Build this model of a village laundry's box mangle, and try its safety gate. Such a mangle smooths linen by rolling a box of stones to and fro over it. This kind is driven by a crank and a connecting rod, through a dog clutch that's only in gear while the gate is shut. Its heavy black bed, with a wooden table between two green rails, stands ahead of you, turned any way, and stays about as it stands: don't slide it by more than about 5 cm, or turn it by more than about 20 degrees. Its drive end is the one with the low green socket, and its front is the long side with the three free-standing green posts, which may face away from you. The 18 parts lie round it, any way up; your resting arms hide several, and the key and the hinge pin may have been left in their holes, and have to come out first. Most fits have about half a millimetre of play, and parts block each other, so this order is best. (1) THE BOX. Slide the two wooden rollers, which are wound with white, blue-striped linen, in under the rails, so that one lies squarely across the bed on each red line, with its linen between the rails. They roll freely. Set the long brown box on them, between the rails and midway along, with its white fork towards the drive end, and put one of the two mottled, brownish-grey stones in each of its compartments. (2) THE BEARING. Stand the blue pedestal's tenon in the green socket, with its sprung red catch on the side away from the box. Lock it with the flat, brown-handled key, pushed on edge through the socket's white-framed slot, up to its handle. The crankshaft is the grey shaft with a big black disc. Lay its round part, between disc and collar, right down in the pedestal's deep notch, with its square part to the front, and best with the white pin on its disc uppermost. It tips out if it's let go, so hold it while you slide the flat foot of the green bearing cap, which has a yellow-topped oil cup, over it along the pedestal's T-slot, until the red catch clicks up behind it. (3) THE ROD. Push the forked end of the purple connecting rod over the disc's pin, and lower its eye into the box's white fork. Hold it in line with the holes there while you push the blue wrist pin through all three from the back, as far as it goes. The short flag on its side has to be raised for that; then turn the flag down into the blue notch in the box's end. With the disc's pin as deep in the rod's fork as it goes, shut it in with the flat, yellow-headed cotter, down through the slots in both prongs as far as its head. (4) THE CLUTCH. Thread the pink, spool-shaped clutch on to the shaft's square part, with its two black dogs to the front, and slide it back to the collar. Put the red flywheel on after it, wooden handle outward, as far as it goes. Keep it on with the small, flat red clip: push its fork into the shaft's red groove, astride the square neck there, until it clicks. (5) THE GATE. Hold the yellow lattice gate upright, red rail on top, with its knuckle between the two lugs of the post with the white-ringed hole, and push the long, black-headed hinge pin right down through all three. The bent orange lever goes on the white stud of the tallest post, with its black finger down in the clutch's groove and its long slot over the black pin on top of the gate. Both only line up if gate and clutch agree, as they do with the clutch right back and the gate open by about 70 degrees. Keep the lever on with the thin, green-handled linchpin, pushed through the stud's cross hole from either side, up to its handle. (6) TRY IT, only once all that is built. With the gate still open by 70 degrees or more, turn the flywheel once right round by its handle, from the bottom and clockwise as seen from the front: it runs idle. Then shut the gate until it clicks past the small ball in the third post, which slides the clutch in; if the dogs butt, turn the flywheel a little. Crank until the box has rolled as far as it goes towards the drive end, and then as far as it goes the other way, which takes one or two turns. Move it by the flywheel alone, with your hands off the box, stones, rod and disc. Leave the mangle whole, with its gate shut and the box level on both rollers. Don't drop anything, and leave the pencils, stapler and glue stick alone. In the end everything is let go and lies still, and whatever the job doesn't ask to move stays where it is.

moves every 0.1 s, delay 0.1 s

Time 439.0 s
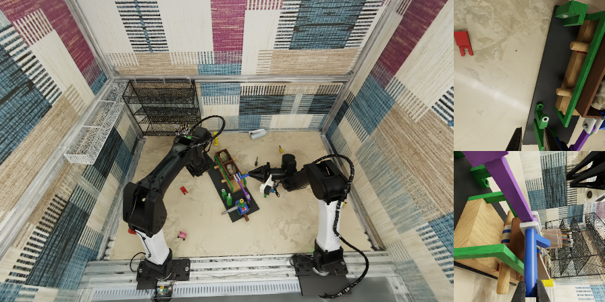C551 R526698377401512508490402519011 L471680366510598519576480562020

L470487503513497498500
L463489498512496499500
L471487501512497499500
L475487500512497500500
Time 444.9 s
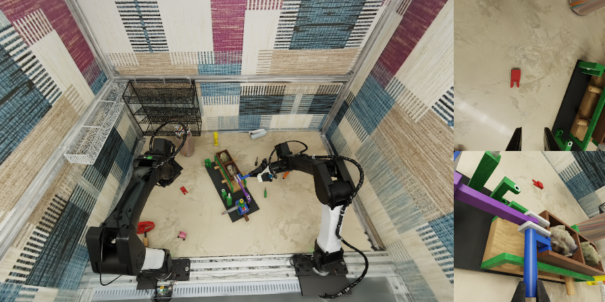C551 R527699376409540494466432565011 L445676359504592539566468568020

R506502493492502497490
R505502495493502498490
R505502496493502498490
R504502496494502498490
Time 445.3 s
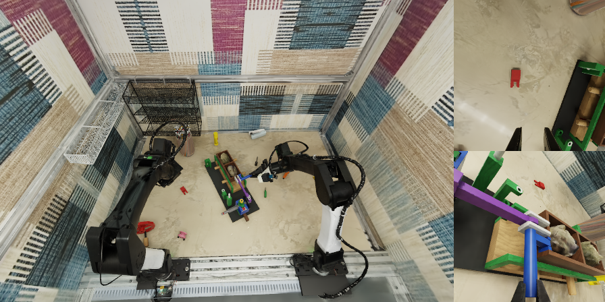C551 R527699375409541494465434567011 L445677359504592539566468568020

R503503497495502499490
R502502499496502499490
R501502501497502499490
R501501503
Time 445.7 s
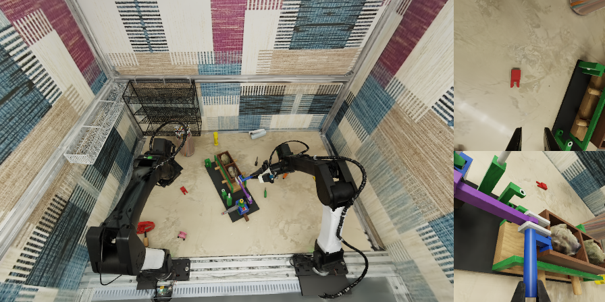C551 R528699373409542492466438570011 L445677359504592539566468568020

R500501503
R500501503
R500500504
R500500504
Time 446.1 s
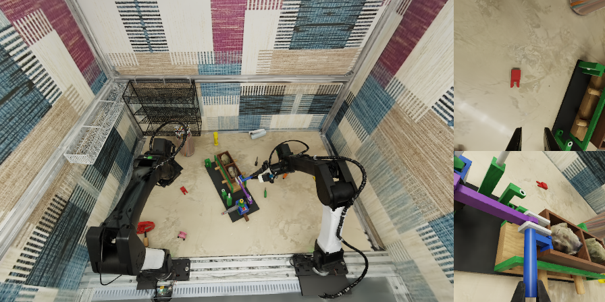C551 R528699373410542492466439572011 L445677359504592539566468568020

R500500503
R500500503
R500500503
R500500503503500501526
R500499503503500501526
R499497504505499502521
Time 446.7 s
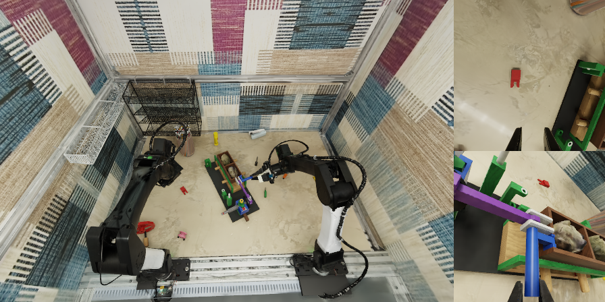C551 R529702371411545491465447577036 L445677359504592539566468568020

R496489511511497505500
R496488511512497505500
R496488511512497505500
R505482512509498505500
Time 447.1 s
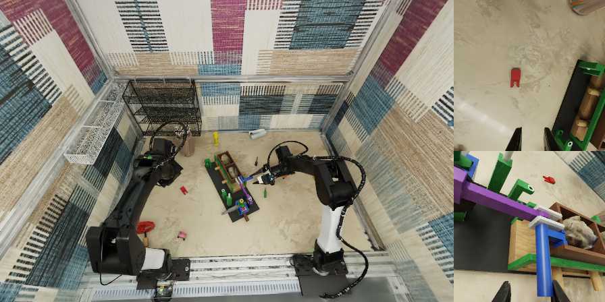C551 R529702372411545491465445576036 L445677359504592539566468568020

R514476513505499504500
R513479509502499503500
R510488502
R503497494497499502500
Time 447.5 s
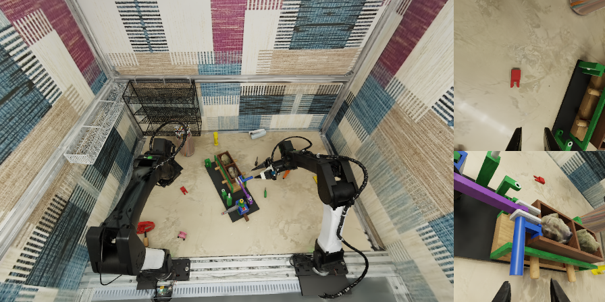C551 R533696377410544495466439571036 L445677359504592539566468568020

R500499493497498502500
R499499495498499502500
R499498495498499502500
R499498497
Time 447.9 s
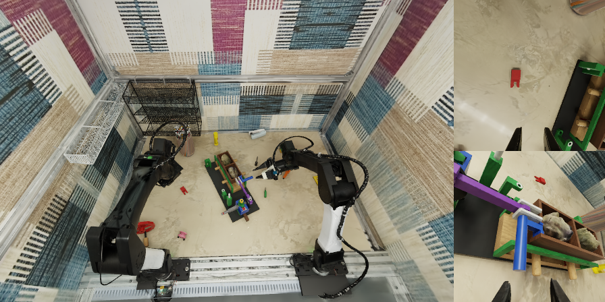C551 R533697376410543493466440572036 L445677359504592539566468568020

R500498498
R500499498
hold
hold
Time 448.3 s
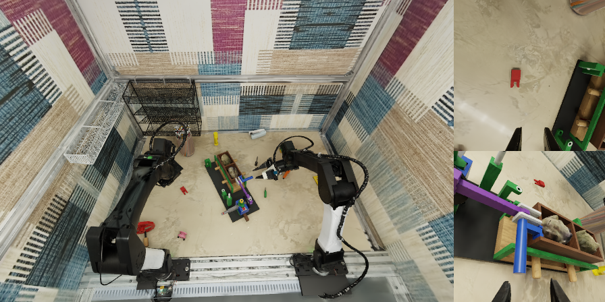C551 R532696375410542493466440572036 L445677359504592539566468568020

hold
R503499505495505495500
R507497511491510490500
R510502518489516487500
R513505526490519485500
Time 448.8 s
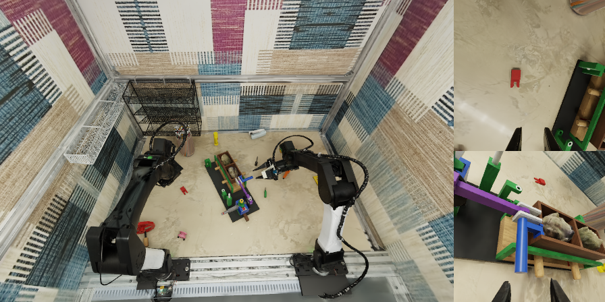C551 R533697376411545493467446577036 L445677359504592539566468568020

R515507530492521485500
R516509533494523485500
R518509535495524486500
R520510536495525487500
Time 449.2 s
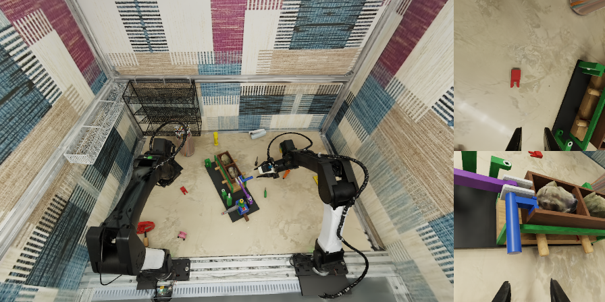C551 R536702381418557502476462589036 L445677359504592539566468568020

R521511535495526488500
R522512534495527489500
R522512533495528490500
R523511534496529491500
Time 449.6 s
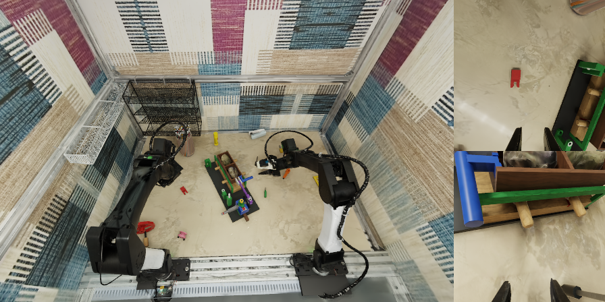C551 R541707388425565513492471596036 L445677359504592539566468568020

R523509535497529492500
R524507535498529493500
R525506535499530495500
R525506535499530496500
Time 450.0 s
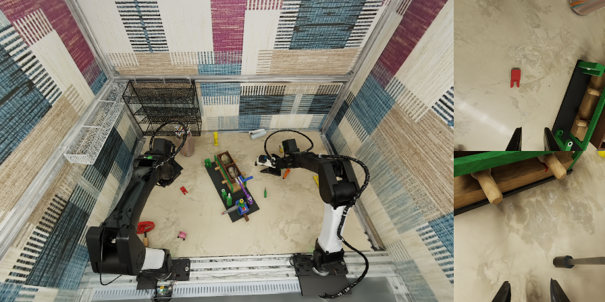C551 R546711394434571525514478597036 L445677359504592539566468568020

R526504535500530497500
R526502536501531497500
R526502535501531498500
R527502534501531499500
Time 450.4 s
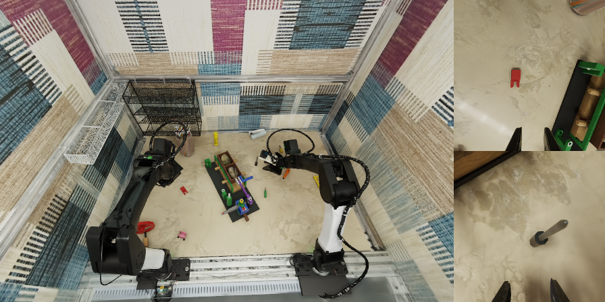C551 R551713399444574537537482591036 L445677359504592539566468568020

R528501534502531500500
R529501533503531501500
R529500531504531502500
R529498531504531503500
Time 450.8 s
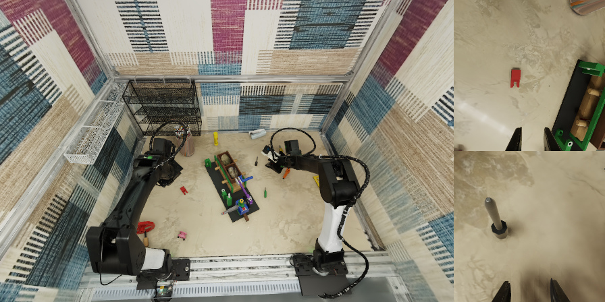C551 R557715405454575548559485580036 L445677359504592539566468568020

R529495532506531503500
R530493532507531504500
R530492531507531504500
R531491529508531505500
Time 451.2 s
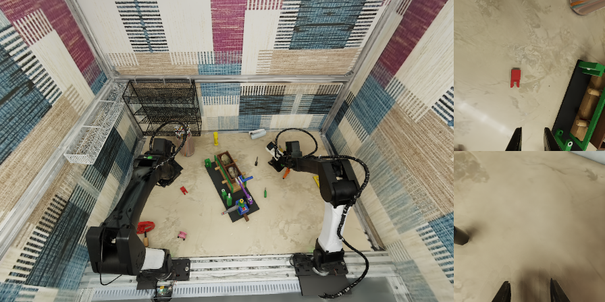C551 R563716409464574557577488563036 L445677359504592539566468568020

R531489529509531506500
R531488528510531507500
R531487527511531507500
R530486526511530507500
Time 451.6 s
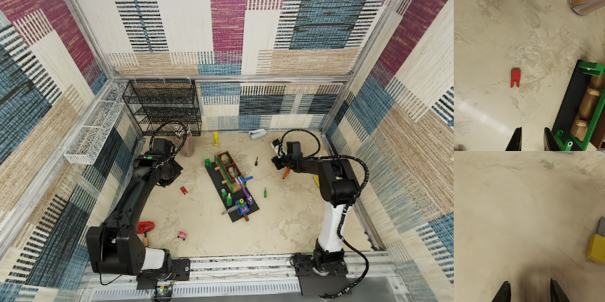C551 R568716412474572565589492544036 L445677359504592539566468568020

R526486522511524505500
R524485521511521505500
R523485519511519504500
R522485518510519504500
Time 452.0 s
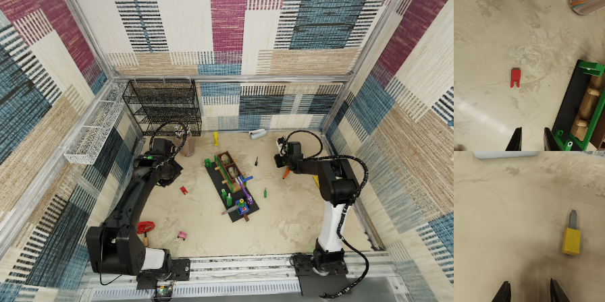C551 R573715415483568571597497526036 L445677359504592539566468568020

R521485517510518504500
R521487516510517503500
R522488514510516503500
R521490513509515502500
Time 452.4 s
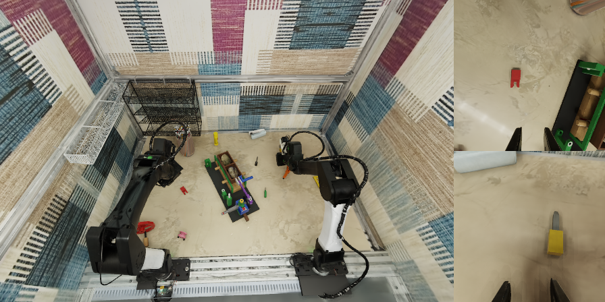C551 R575715416488566574599500516036 L445677359504592539566468568020

R518489513509512501500
R515488513509510500500
R513487512508508500500
R512487512508507499500
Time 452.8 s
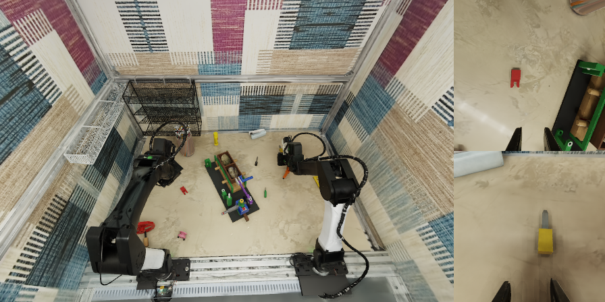C551 R577715416491565575600502510036 L445677359504592539566468568020

R511488511508507499500
R511488511508506499500
R510489510507505499500
R507491508505504499500
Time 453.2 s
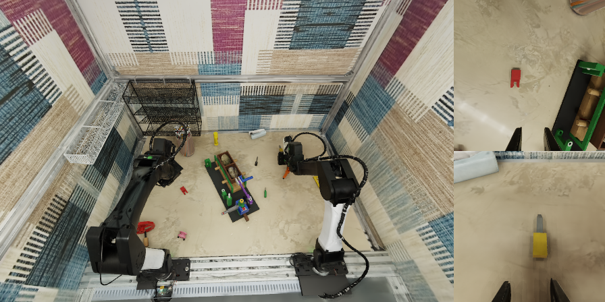C551 R579713418494562578600502506036 L445677359504592539566468568020

R504494505504502500500
R500496503
R499498502
hold
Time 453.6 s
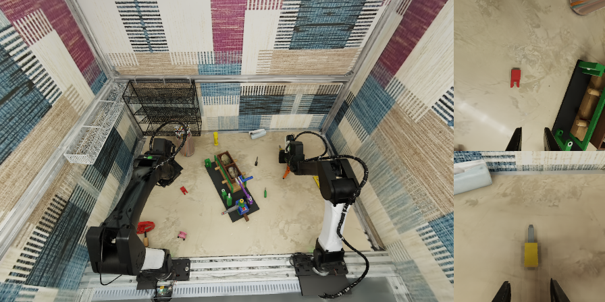C551 R580712419496559581600501504036 L445677359504592539566468568020

R499502499
R499502499
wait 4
R500505505
R500510510
R500512515
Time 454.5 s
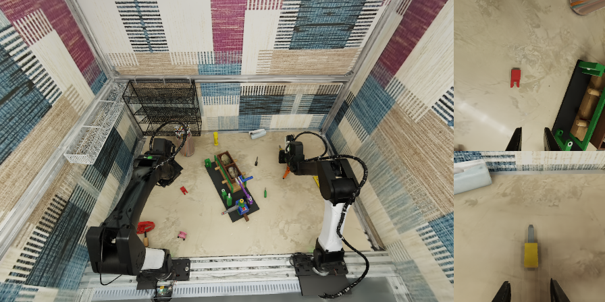C551 R581715419497561579600501503036 L445677359504592539566468568020

R500506519
R499497518
R499493517504500500500
R498493515503500500500
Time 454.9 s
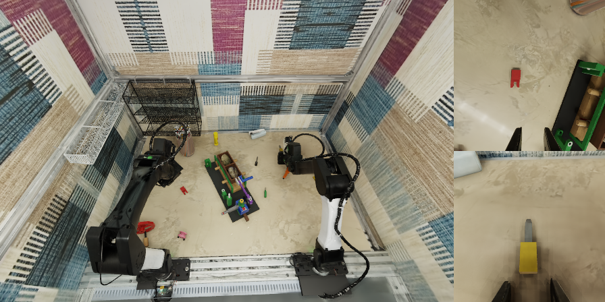C551 R581719422497562578600501503036 L445677359504592539566468568020

R498495515503500500500
R498495513
R499496512
R499497512
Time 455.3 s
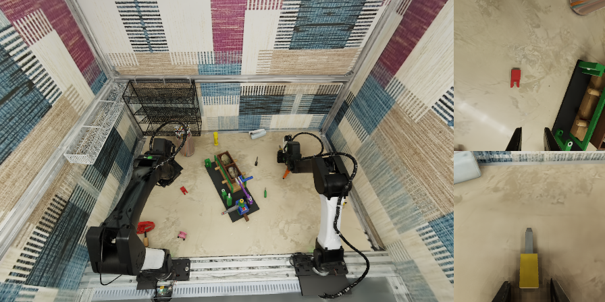C551 R581720425497561579600501503036 L445677359504592539566468568020

R499498512
R499498509
R500498506
R500498504
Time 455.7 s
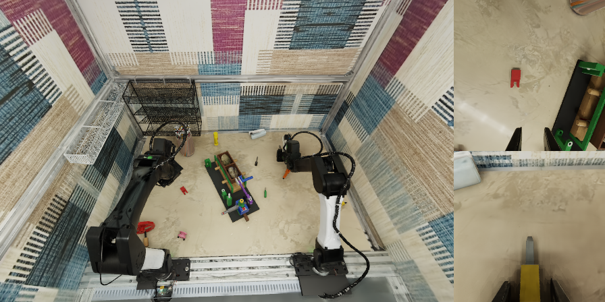C551 R581720427497560580600501503036 L445677359504592539566468568020

R500498503
R500498504
R500498504
R500498503
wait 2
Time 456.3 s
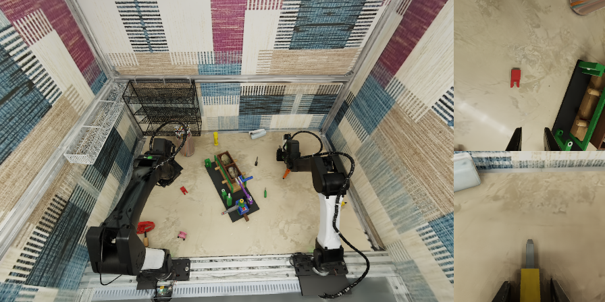C551 R580720428497560580600501503036 L445677359504592539566468568020

hold
R500499501500500500463
R500499500500500500463
R500499500500500500484
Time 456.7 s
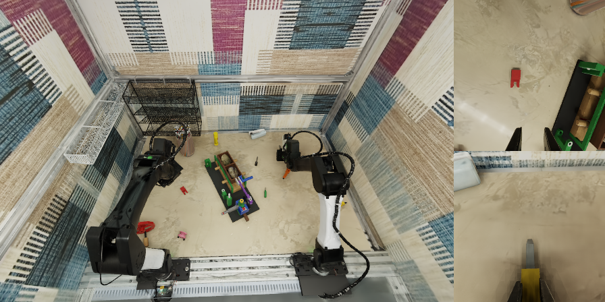C551 R580720428497560580600501503015 L445677359504592539566468568020

R500499500501500500485
R500499500501500500485
R500499500501500500485
R500494497500500500490
R500489494
R500483491
R501477489
R500470489
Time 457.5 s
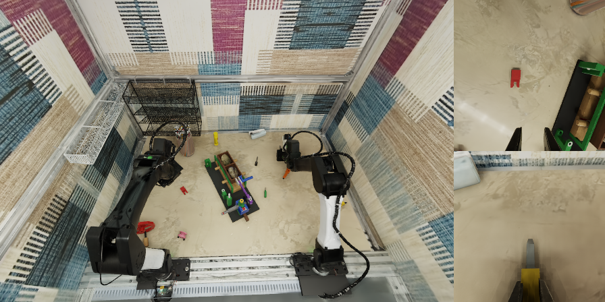C551 R581719426497562579600501503015 L445677359504592539566468568020

R500464492
R500471494
R500480494
R500490494
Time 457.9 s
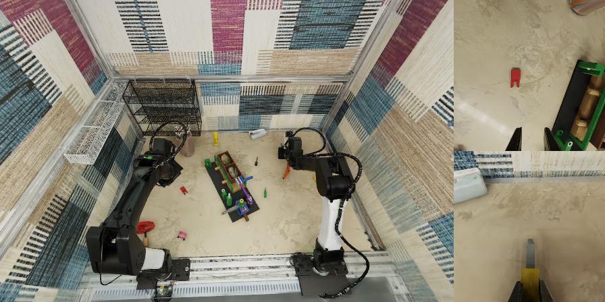C551 R581711426497560580600501503015 L445677359504592539566468568020

R500494494
R500493495
R500492496
R500491497
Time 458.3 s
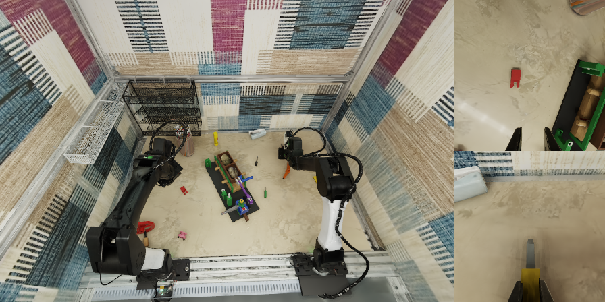C551 R581712425497562579600501503015 L445677359504592539566468568020

R499490499
R499493500
hold
R499502500
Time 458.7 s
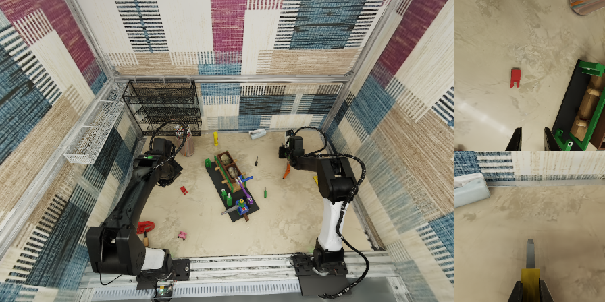C551 R581709425497560580600501503015 L445677359504592539566468568020

R499503500
R499503500
R499503500
R499502500
R500502500
R500502500
R500502500
R500502500
R491501488496501506490
R482501475491501511490
R483500474491502512490
R478490471491502514490
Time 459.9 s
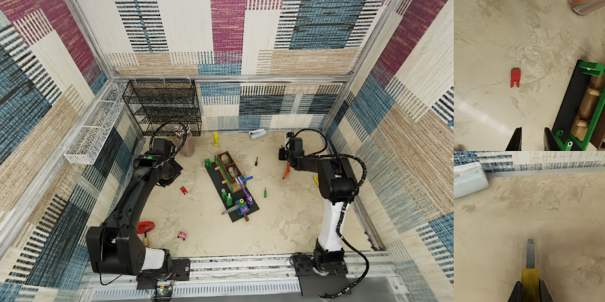C551 R579712419495565575600507501015 L445677359504592539566468568020

R475484469491502515490
R477486468490502515490
R476487464489503515490
R477489461488504515490
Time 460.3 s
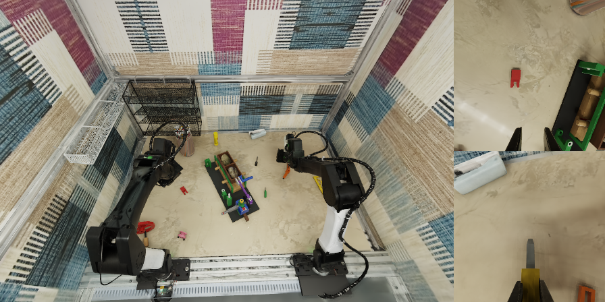C551 R573707411488569571598520498015 L445677359504592539566468568020

R479492461487504514490
R478491461486504514490
R478489460485504515490
R482492464486504513490
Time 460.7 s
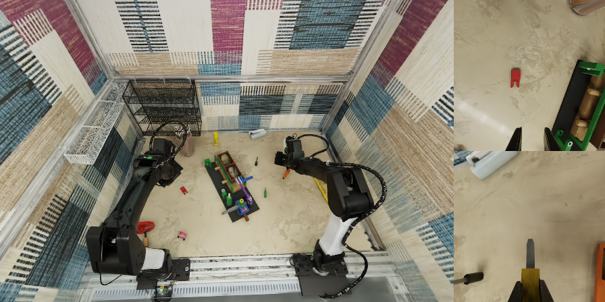C551 R566703401481575564595532492015 L445677359504592539566468568020

R480491461484505513490
R478490460482506514490
R482493467485505511490
R481488468484505511490
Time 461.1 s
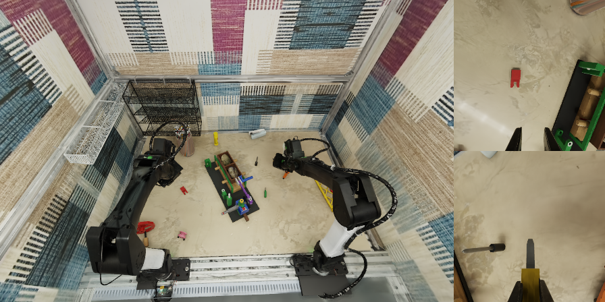C551 R560700390474580554590541483015 L445677359504592539566468568020

R481483468483507512490
R478475466480508513490
R475468464480509514490
R476466462479510513490
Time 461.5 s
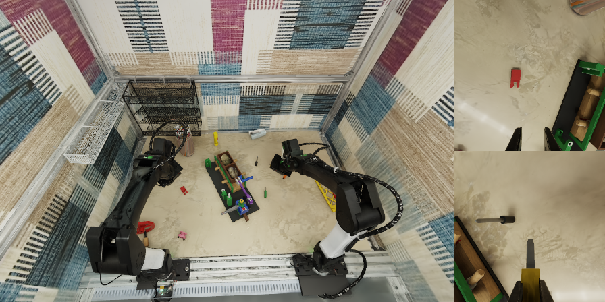C551 R554695382468584543583547470015 L445677359504592539566468568020

R479469458477510512490
R481470455475511510490
R483470454475511510490
R485469452475512509490
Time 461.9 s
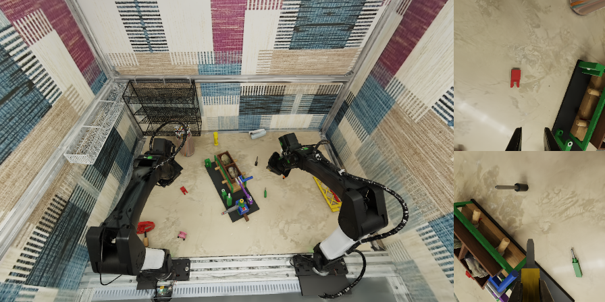C551 R547685372462587530574548454015 L445677359504592539566468568020

R486468450475512508490
R487469451475512507490
R487471452475512506490
R486477455475513505490
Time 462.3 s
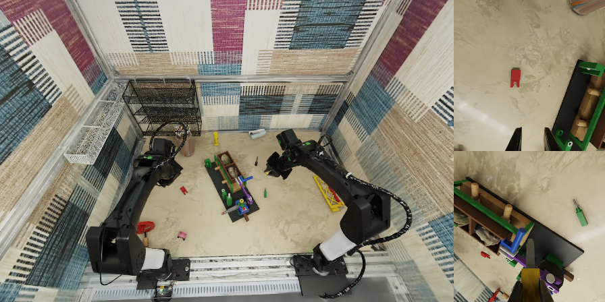C551 R542676361457589516565543437015 L445677359504592539566468568020

R486482458475513505490
R483489462476513504490
R482495467476513503490
R478502471476513502490
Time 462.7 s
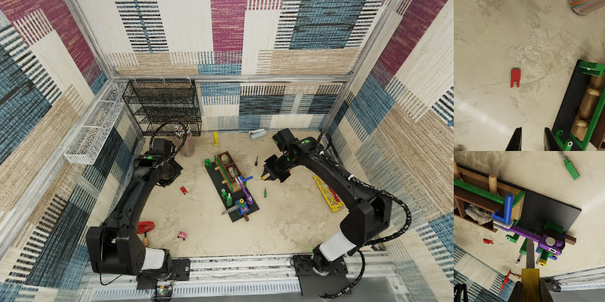C551 R537672351454589504555532423015 L445677359504592539566468568020

R476508475475513501490
R478515479476512499490
R481516482478510498490
R485513484482509498490
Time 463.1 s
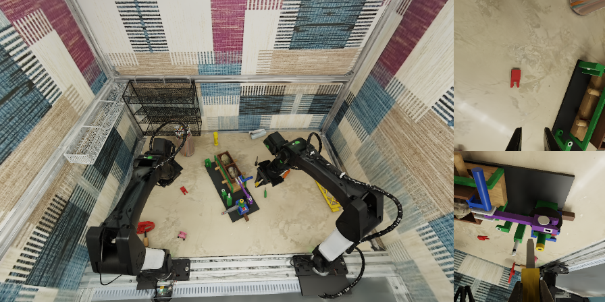C551 R529675346453588491546516413015 L445677359504592539566468568020

R489508487486507498490
R492507488489505498490
R495508490490503498490
R495510490491501498490
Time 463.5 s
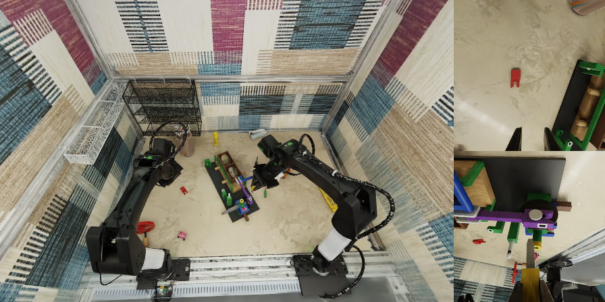C551 R526677343453587487541509409015 L445677359504592539566468568020

R496511490491501498490
R496512489492500497490
R496512489492500497490
R497512489492500497490
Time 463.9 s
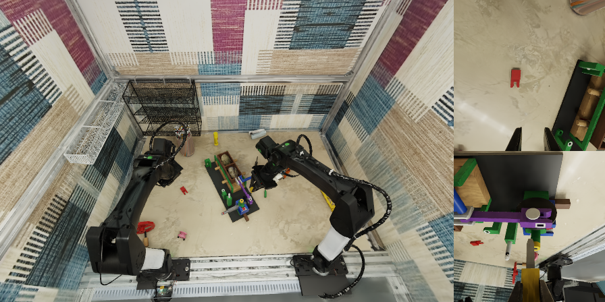C551 R525678343453587484541506409015 L445677359504592539566468568020

R499510491493500497490
R501508492494500498490
R501507492494500498490
R501507492494500498490
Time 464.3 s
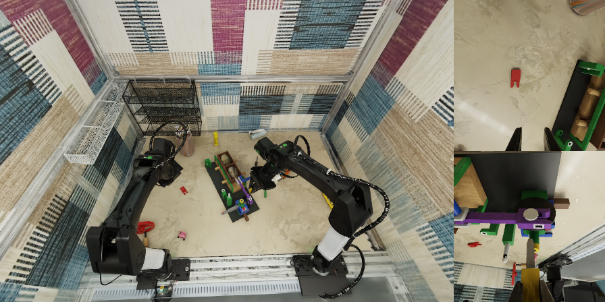C551 R525680342454587483541504409015 L445677359504592539566468568020

R501506492494500498490
R501506493495500498490
R501504493496500498490
R502502494497500498490
